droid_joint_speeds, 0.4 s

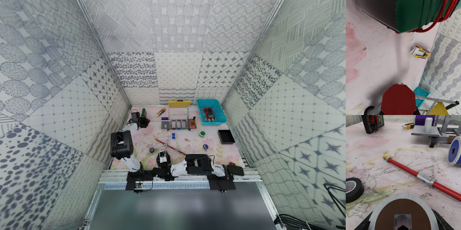R joints 90 132 71 8 69 50, 158 143 23, 93 20 -30, 22 -98 0, 63. L joints 8 99 61 -8 26 -83, 454 296 101, 66 -35 -67, 71 0 70, 18. Camera -113 57 887, 63 -1 -77, -1 -100 0

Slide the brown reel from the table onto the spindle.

[-0.12, -0.35, 0.07, -0.39, -0.11, 0.16, 0.76, 0.00, 0.00, 0.01, 0.00, 0.00, 0.00, 0.96]
